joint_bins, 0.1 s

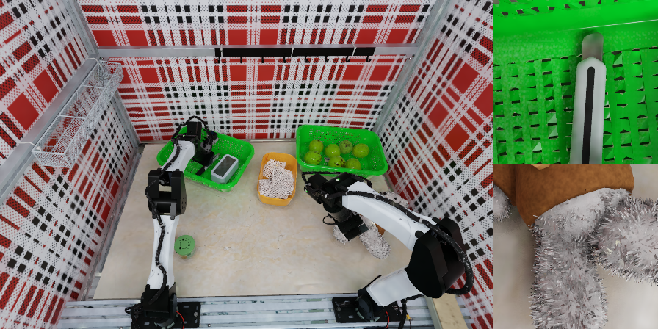R joints 30 85 66 -80 33 105, 230 -277 142, 16 -54 -83, -95 -30 2, 90. L joints -5 145 130 -46 10 25, 598 224 40, 44 -21 -87, -53 -85 -6, 34. Camera -157 71 883, 65 -2 -76, -3 -100 0

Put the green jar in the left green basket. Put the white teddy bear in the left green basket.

128 128 128 128 128 128 250 129 119 127 119 127 126 94
